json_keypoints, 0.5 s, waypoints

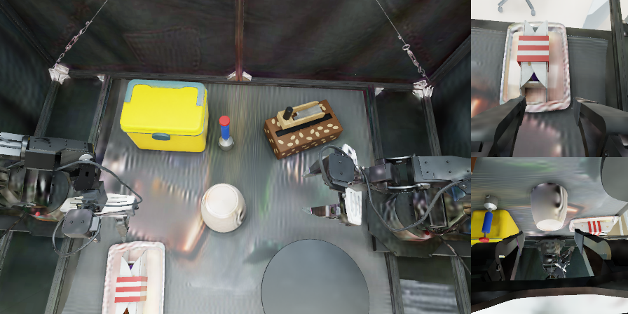R 2 -165 221, 0 72 -70, -100 1 2, 66. L -106 270 123, -63 -5 -77, -9 100 1, 53. Camera -189 -24 871, 37 2 -93, 6 -100 0
{"right": {"points": [2.2, -251.0, 305.1, 44.7, -165.7, 220.4, -41.5, -164.7, 222.0]}, "left": {"points": [-30.3, 275.9, 216.3, -109.3, 306.7, 123.9, -102.7, 233.8, 122.9]}}

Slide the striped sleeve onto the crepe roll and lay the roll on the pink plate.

{"right": {"points": [2.2, -250.3, 302.9, 45.4, -165.6, 217.5, -42.2, -164.6, 219.2]}, "left": {"points": [-30.9, 273.1, 218.1, -110.3, 303.0, 125.5, -103.1, 229.1, 125.2]}}
